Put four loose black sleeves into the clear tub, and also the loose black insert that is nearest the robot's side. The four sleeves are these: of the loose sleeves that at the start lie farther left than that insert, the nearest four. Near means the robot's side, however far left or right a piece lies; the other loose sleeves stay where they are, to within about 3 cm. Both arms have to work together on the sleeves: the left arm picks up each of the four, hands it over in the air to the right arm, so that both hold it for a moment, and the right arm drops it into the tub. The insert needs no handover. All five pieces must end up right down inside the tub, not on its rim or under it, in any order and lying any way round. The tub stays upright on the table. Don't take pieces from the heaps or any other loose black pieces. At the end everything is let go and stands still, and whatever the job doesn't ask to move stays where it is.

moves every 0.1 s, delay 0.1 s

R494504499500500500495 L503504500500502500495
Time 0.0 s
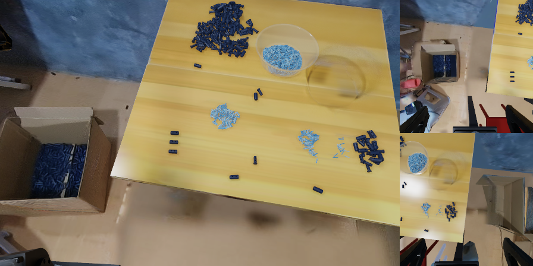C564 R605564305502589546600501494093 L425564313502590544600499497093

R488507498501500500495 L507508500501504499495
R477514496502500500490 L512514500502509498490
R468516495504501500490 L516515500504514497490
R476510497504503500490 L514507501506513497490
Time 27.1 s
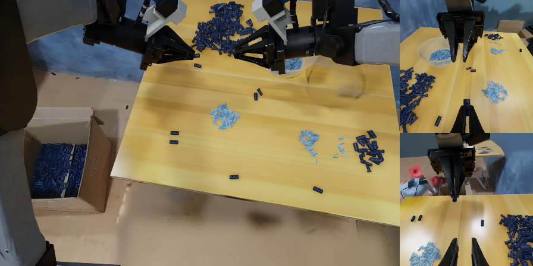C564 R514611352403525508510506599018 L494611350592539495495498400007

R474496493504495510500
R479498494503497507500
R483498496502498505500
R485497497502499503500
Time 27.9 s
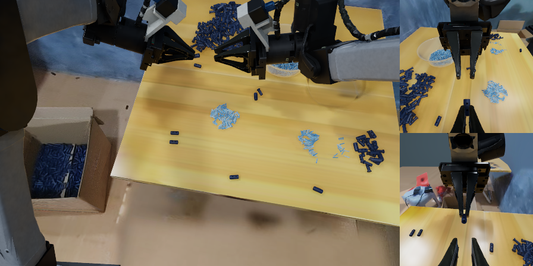C564 R505612350401516503503503600018 L494611350592539495495498400007

R487500502
R490499503
R491498504501503501500
R493495505502503501500
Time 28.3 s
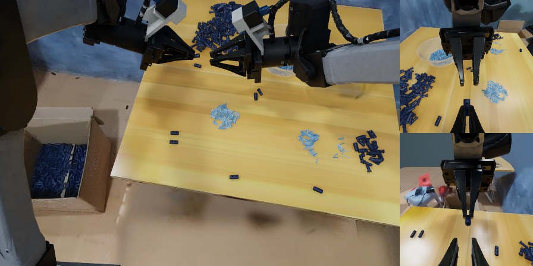C564 R503613349401515502502504600018 L494611350592539495495498400007

R494495505502503500500
R494497504501503500500
R494497504501503500500
R494497504
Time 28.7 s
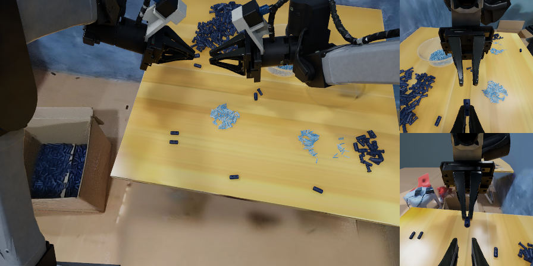C564 R503612349401515502503504600018 L494611350592539495495498400007

R494497504
R494498504
R494498504
R494498504
R494498504
R494498504
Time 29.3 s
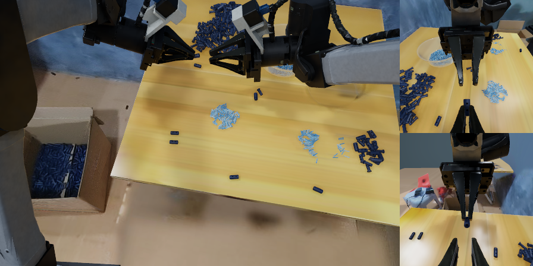C564 R503612349401515503503504600018 L494611350592539495495498400007

R495498503
R497497503
R499497503
R500497503
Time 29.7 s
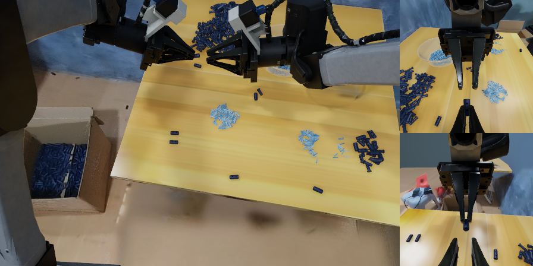C564 R501612350401515504505503600018 L494611350592539495495498400007

R500497502
R500497502
R500497501
R500497501
R500497501
R500498501
R500497501
R500497501
R500498501
R500498501
R500498501
R500498501
R497498501
R495499501
R492500500
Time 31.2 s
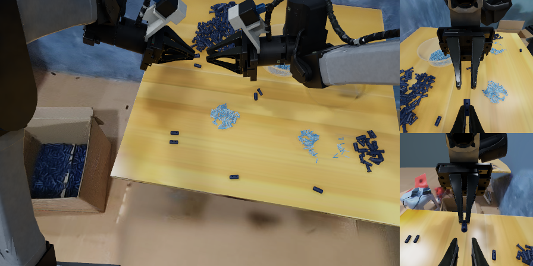C564 R501611350401515505505502600018 L494611350592539495495498400007

R490502499
R492502499
R493502500
R494502501
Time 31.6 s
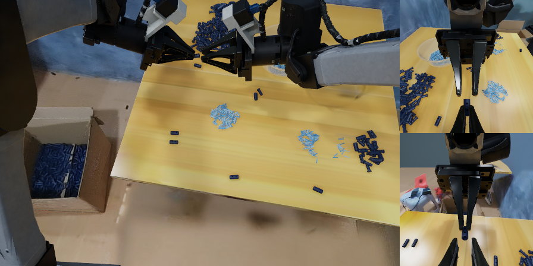C564 R498612350401515505505502600018 L494611350592539495495498400007

R494502501
R494502500
R496502500
R498501500
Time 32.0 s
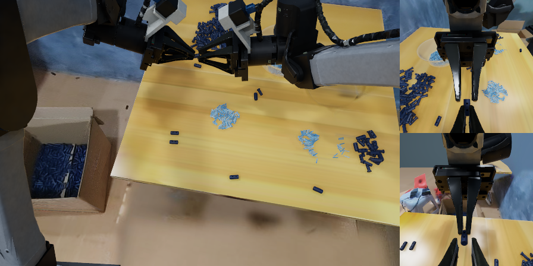C564 R497612350401515505505502600018 L494611350592539495495498400007

hold
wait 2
R500501500500500500495
R500501500500500500495
R500501500500500500492
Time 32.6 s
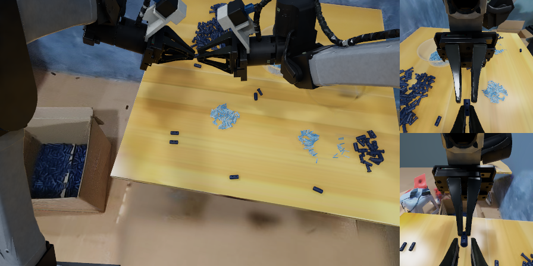C564 R497612350401515505505502600013 L494611350592539495495498400007

R500501500500500500493
R500501500500500500495
R500501500500500500495
R500501500500500500495
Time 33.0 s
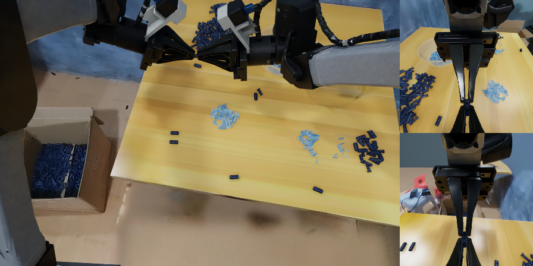C564 R497612350401515505505502600007 L494611350592539495495498400007

R500501500500500499495
R500501500500500499505
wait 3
L501500499500500500514
L501500499500500500511
L500500499500500500507
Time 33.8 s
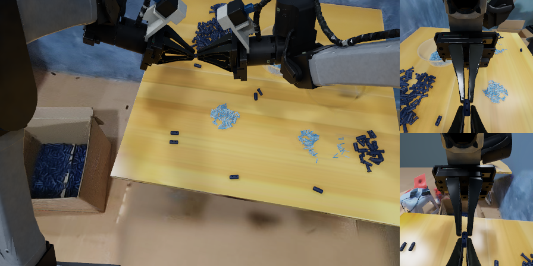C564 R497612351401515505506503600007 L494611350592539495495498400018

hold
hold
hold
hold
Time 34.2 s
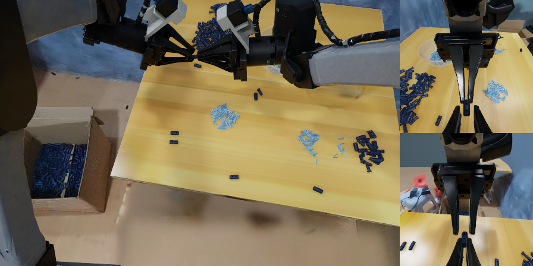C564 R497613351401516505506503600007 L494611350592539495495498400018

hold
R506497500 L496499497
R513496500 L491498496
R519496501499502497500 L484499485500500502500
R523495500498502495500 L479501474500500504500
R530493502497504492500 L477503464500499506500
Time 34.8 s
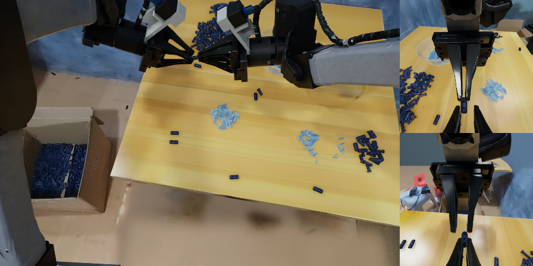C564 R498615350402518505506504600007 L492614347591540493495496400018

R533487505498505491500 L478500460503499507500
R530487504499505491500 L483498466506500507500
R529489505499505490500 L486502468507500508500
R529491506498506489500 L486509469506500509500
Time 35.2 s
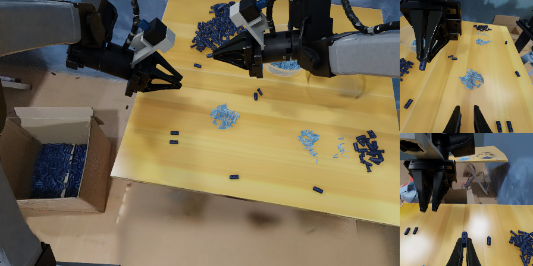C564 R506614352404527508510506599007 L487615334589545493495493400018

R527489507499506490500 L487511471506500509500
R530487509499506489500 L488514472506500508500
R532486510499507488500 L490517472507500507500
R531486510499506489500 L491518473506500506500
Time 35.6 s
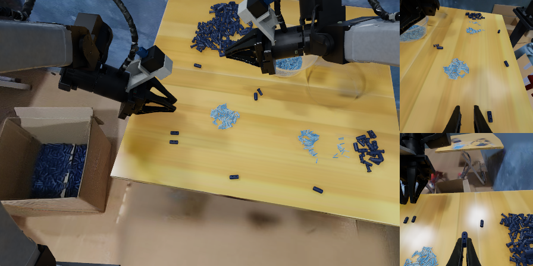C564 R515614355409540513518507598007 L483623320585552492496492400018

R538488511498508486500 L494520477507500504500
R544490514497509483500 L497522482507500503500
R536490510498507486500 L498515490507500502500
R538493510497508485500 L500511498507500501500
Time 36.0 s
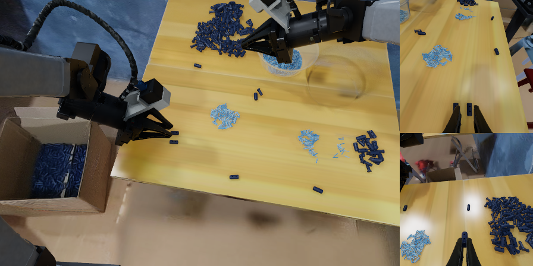C564 R525612361417552520526505596007 L482630313584554493496492400018

R541500509495508484500 L502507503507500501500
R536500508495507485500 L502507501505500501500
R540506511494508484500 L501507499
R539517510492509484500 L500506499
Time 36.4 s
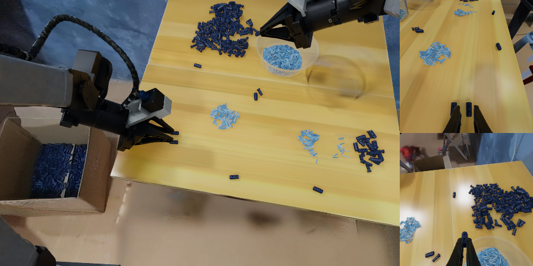C564 R533608365425562525532501595007 L483631314584554495496497400018

R537524508490509484500 L500506498
R528522502491506489500 L500506497
R524520501493505491500 L500506497
R520518500495504493500 L499506497
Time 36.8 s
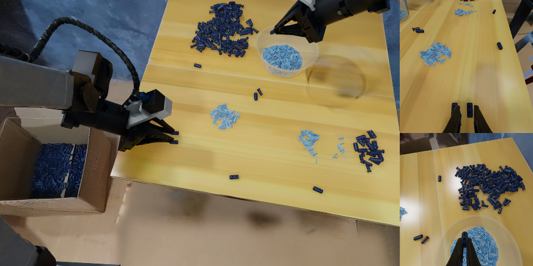C564 R541614368436573526539501592007 L483632314584554496496499400018

R519516503496504494500 L499505497
R518515504496504495500 L499505497
R516512504497503496500 L499505497
R513509502497503497500 L499505497
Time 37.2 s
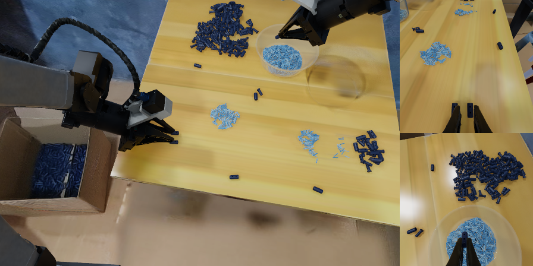C564 R544617369441576526541501591007 L483632314584554496496498400018

R511509501497502498500 L499505497
R509510500 L499505497
R509512500 L499505496
R509513500 L499504497
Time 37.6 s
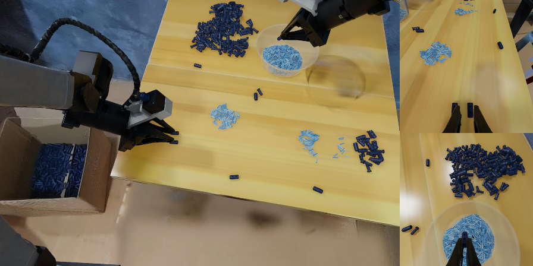C564 R545619370442577526541501591007 L483632314584555496496498400018

R508511500 L499503497
R508511500 L500502498
R507509499 L500501498
R507509499 L500501498
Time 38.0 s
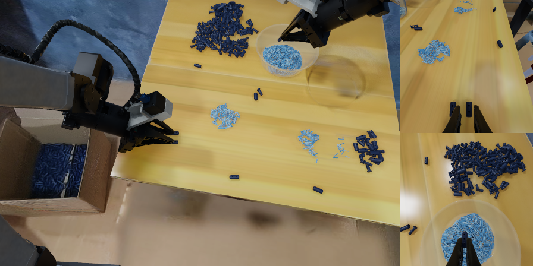C564 R545619370442578526541501591007 L483633314583555496496498400018

R507508499 L500501498
R507508499 L500501498
R507508499 L500501498
R507508499 L500501498
R507508499 L500501498
R506508498 L500501499
R504507498
R503507498
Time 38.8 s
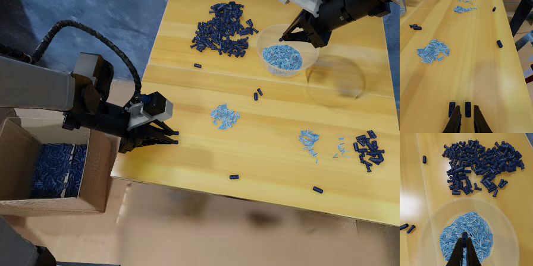C564 R546620370442577526542501591007 L483633313583555495496497400018

R503507497
R503507497
R503507497
R503507497
R503507497
R503507497
R503507497
R503507497
R503514497 L499504500500500503500
R503519497 L498507500501500506500
R503519498 L498508500501500506500
R503516499 L497508500501500506500
R503513500 L497507500501500506500
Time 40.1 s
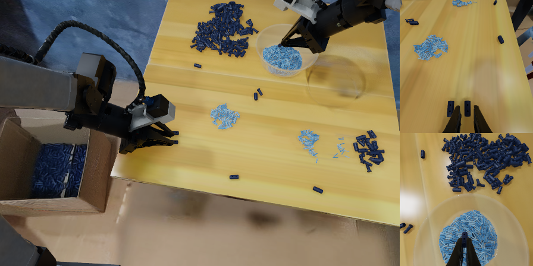C564 R547625369443578525542502591007 L482635313580560495496498400018

R503512500 L497507500501500506500
R502510500 L498505500501500504500
R502510500 L498504500501500504500
R502512499 L498504501501500503500
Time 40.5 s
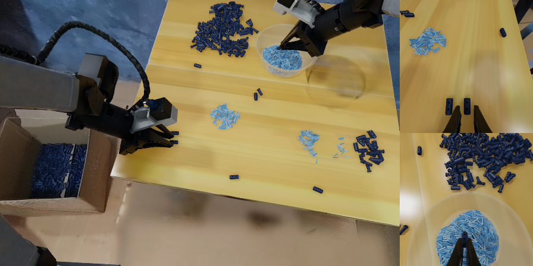C564 R547626370443578526542501591007 L482637313577563495496498400018

R502510499499500501514 L499502501
R502508499499500501512 L500501500501500501500
R502506499499500501508
R502504498
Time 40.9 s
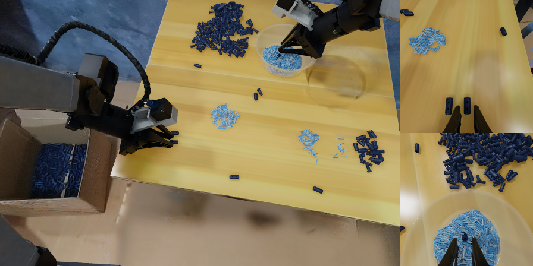C564 R547628370443578526542501591019 L482637313577563496496498400018

R502504498
R502504497
R502504498
R502504498
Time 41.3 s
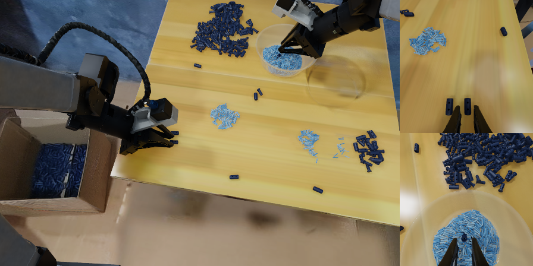C564 R547628370443578526542501591019 L482637313578563496496499400018

R502504498
R502504498
R502504498
R502503498
